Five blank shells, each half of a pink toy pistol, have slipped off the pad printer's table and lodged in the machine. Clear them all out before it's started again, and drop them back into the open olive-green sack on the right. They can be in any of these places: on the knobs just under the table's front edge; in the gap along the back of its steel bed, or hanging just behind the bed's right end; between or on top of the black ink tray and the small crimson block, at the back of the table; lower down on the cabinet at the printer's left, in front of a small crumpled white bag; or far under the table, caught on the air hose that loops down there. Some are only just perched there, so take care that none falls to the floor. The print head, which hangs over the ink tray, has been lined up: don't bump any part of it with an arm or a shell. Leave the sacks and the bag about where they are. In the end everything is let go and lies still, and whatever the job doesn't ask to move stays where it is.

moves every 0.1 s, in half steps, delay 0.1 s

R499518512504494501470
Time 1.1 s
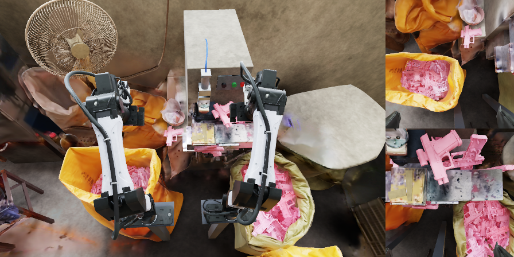C557 R548656362498589545600501502092 L440655359496588547600505500092

R500536523507490504470
R496554530513484506486
R492556529517480507500
R489554526519476507500
R487556525518474509500
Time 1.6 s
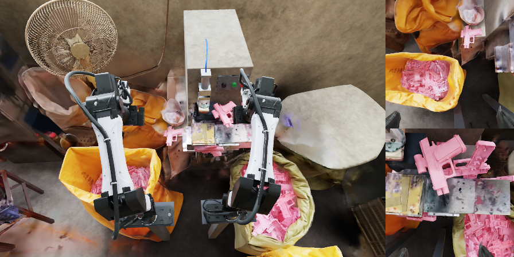C557 R549667369494586550600503508063 L440655359496588547600505500092

R487558525520474510500
R485558525520474510500
R483558522521474508500
R485554519523474508500
R485532508517480507500
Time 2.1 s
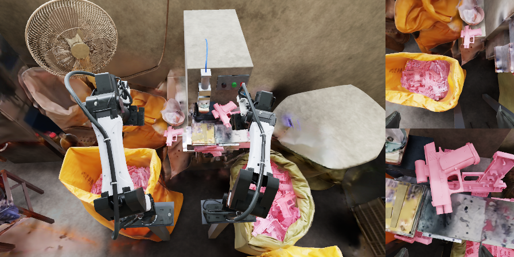C557 R549683376483579559598505521063 L440655359496588547600505500092

R486526506515480506500
R488522515515482504500
R488528513513484506500
R489526509509486506500
R492524508507488506500
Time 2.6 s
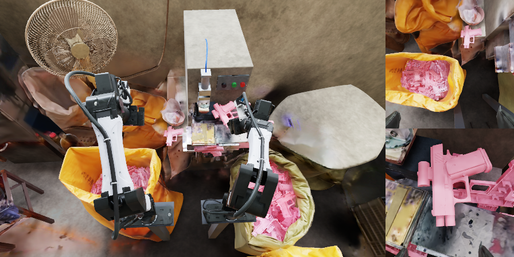C557 R548691378476573564595505531063 L440655359496588547600505500092

R492518508507490504500
R492516508505492504500
R494516509505492504500
R494516509505492505500
R492516508505492505500
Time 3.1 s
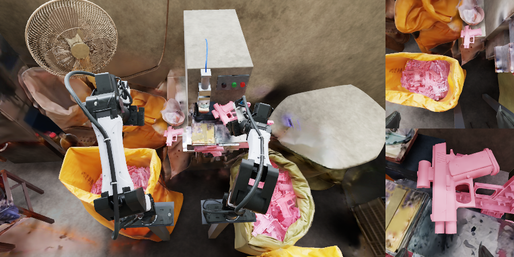C557 R547695380472571565594505534063 L440655359496588547600505500092

R494512507503494503500
R495506503503494503500
R496502501503496503500
hold
hold
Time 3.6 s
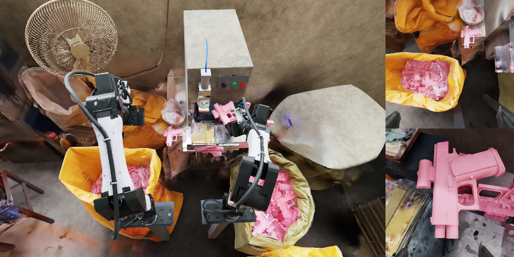C557 R546697381470570565593506536063 L440655359496588547600505500092

hold
hold
hold
hold
hold
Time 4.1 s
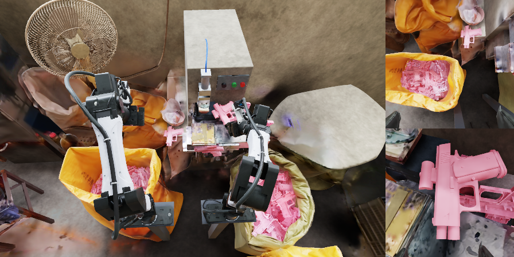C557 R546697381469569566593507537063 L440655359496588547600505500092

hold
R497512510498500499500
R493524519496498501500
R487534523494498500500
R487532523
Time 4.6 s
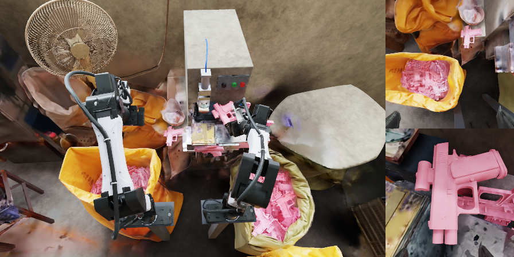C557 R546699383468569565592507538063 L440655359496588547600505500092

R486522521
R489520516
R491518512496504501500
R491518510494506500500
R493518511494506500500
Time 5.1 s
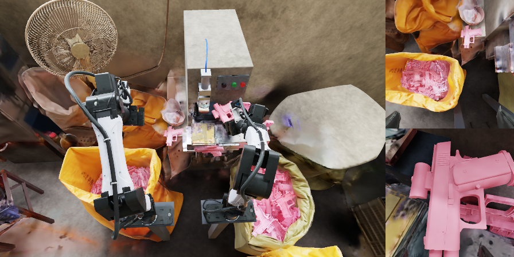C557 R544703387466569565591507540063 L440655359496588547600505500092

R493518511496506499500
R492518512496504499500
R494514507496504499500
R495510503494504498500
R497504503496506499500
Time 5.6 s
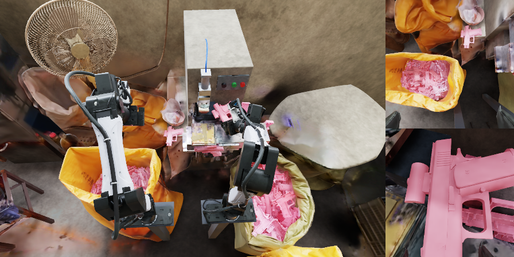C557 R543706388466569564591508540063 L440655359496588547600505500092

R497504503496504499500
R499504502
R499502502
hold
R499500502498504499460
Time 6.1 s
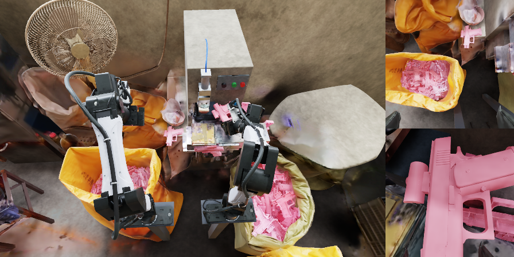C557 R543706389467570564592508539063 L440655359496588547600505500092

R499498502500502500460
R499498502500502500460
R501498502500500500467
R501498502500500500467
R501498502500500500467
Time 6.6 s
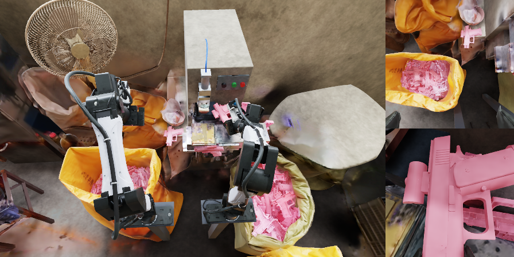C557 R543706389468570564592508538034 L440655359496588547600505500092

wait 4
R502486492
R505476481501502498490
R511466461
R514458448
R525458438507502498490
R528466427509500498490
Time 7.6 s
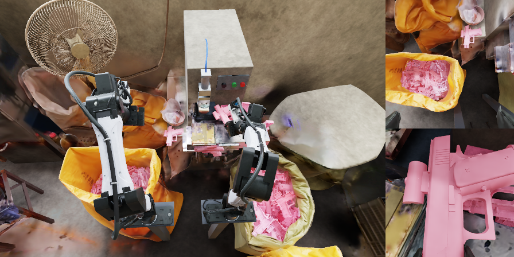C557 R544702383469572562593510535034 L440655359496588547600505500092

R531482424506500500490
R535490425508498500490
R535496427508498500490
R533500426508498500490
R530502429508498500490
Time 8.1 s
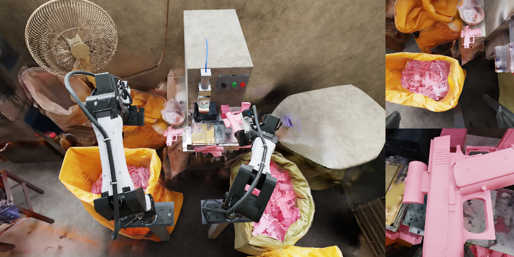C557 R554700368474573563596511527034 L440655359496588547600505500092

R531504432510500501490
R533510434510500501490
R534514437510500503490
R536518444510498503490
R537522448510498501490
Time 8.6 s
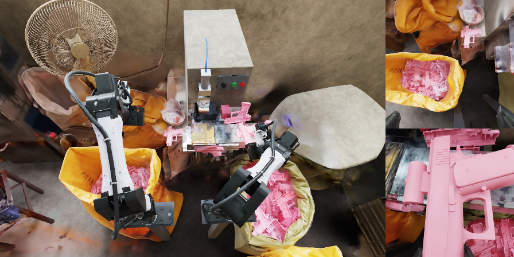C557 R565702354479574564598513517034 L440655359496588547600505500092

R537530450508498502490
R537532450508498502490
R537534450508498502490
R536534452508500500490
R535534454506500500490
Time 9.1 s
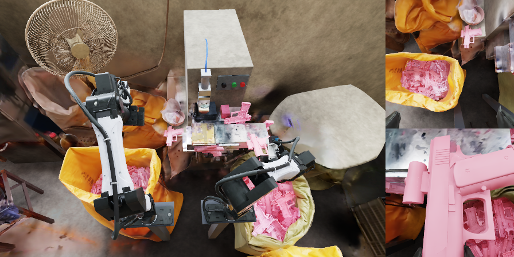C557 R576709342481575564598518509034 L440655359496588547600505500092

R535534456506500500490
R536538458506500500490
R540540459507502496490
R543542464505502495490
R546546467504502493490
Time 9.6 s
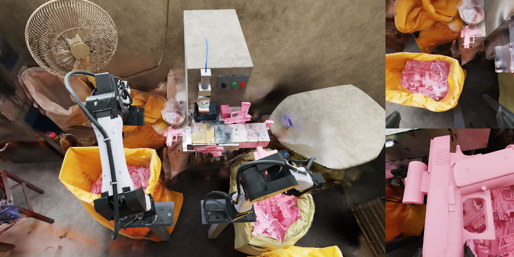C557 R583720332480575563597524502034 L440655359496588547600505500092

R548552470502500492490
R548554468500502494490
R546558469499502496490
R546560469499502496490
R543562470499502496490
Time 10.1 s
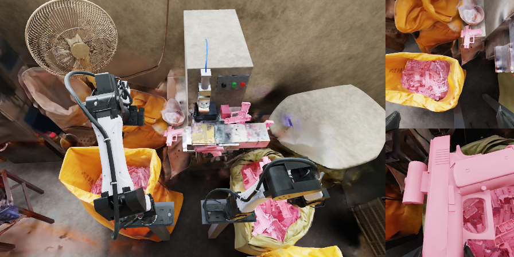C557 R592733325481576562596527496034 L440655359496588547600505500092

R541562470497502495490
R538562467497502495490
R538562467499502496490
R537562464499504496490
R537562462499504496490
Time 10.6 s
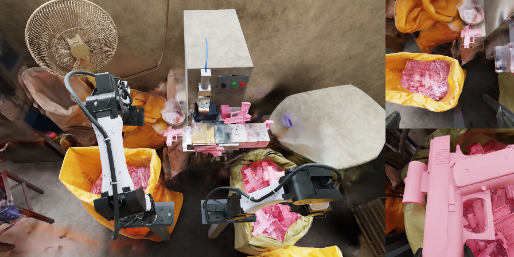C557 R599747319481578559595529492034 L440655359496588547600505500092

R537562462497504495490
R539562463497504495490
R537562462497504495490
R535562462497504495490
R524542473
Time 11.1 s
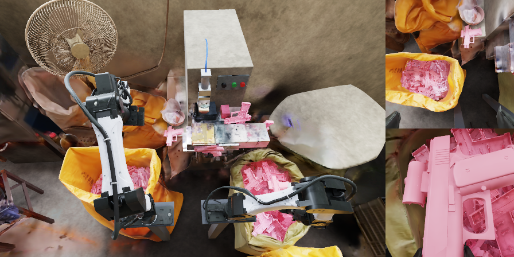C557 R606761312483580557594530486034 L440655359496588547600505500092

R520536479499502496490
R522532481
R522536481502504494490
R515530483
R512524487501502496490
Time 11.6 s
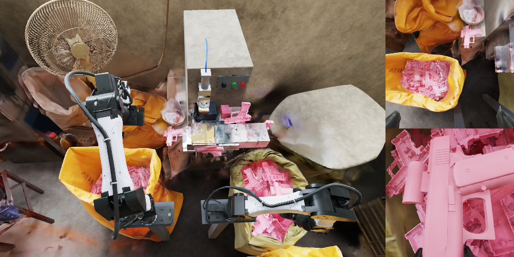C557 R610770308485582555594530482034 L440655359496588547600505500092

R511518489
R511518489
R509516488
R509516490501502496490
R509516490
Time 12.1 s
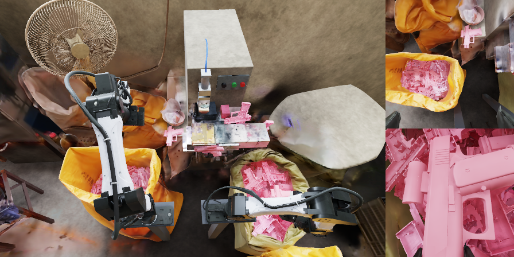C557 R612774306485582555593530481034 L440655359496588547600505500092

R508514492
R506510493
R504504495
R504502495504502495490
R504500495504502495490
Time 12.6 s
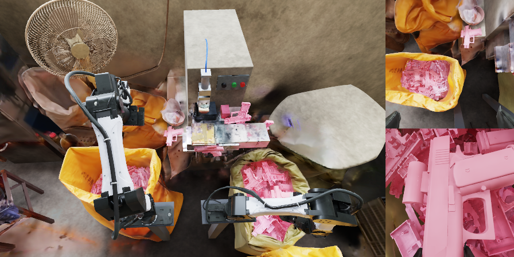C557 R612776305485583554593530480034 L440655359496588547600505500092

R501500496
hold
hold
R495498503
R495498505
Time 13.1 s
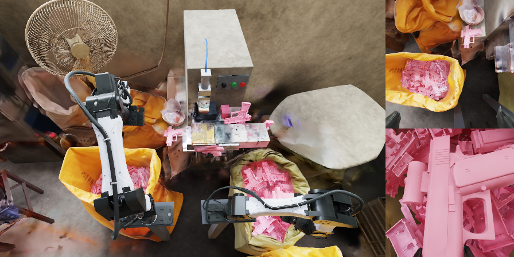C557 R614776304487583554594528479034 L440655359496588547600505500092

R495498505
R495498505
R497498503
hold
hold
